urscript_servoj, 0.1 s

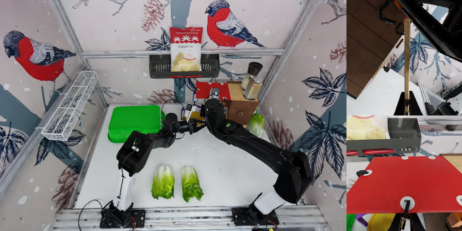R joints 35 92 77 -3 42 12, 450 -124 314, 96 -13 -23, -13 -99 -1, 12. L joints -32 122 74 57 54 -44, 383 -100 222, 6 -99 8, -79 0 61, 5. Camera -130 67 884, 66 0 -75, -2 -100 -1
servoj([0.6187, 1.5971, 1.3422, -0.0487, 0.7292, 0.2168]) # right
rq_move(221) # right
servoj([-0.5660, 2.1260, 1.2847, 0.9952, 0.9368, -0.7760]) # left
rq_move(242) # left

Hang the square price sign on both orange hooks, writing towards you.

servoj([0.6188, 1.5951, 1.3409, -0.0585, 0.7216, 0.2153]) # right
rq_move(255) # right
rq_move(255) # left
